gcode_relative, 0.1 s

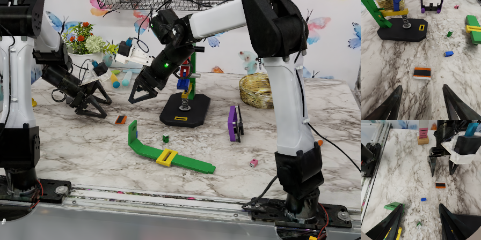R 264 100 144, 0 68 -74, 100 1 1, 68. L 353 217 49, 10 -79 -60, -100 -8 -5, 71. Camera -722 -154 617, 87 12 -48, 14 -99 0

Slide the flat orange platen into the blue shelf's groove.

T1 G91 G1 X-0.7 Y-0.4 Z1.3 A0.0 B0.0 C0.0 S67.8
T2 G91 G1 X1.8 Y-0.8 Z-1.7 A0.3 B0.2 C-0.7 S71.5
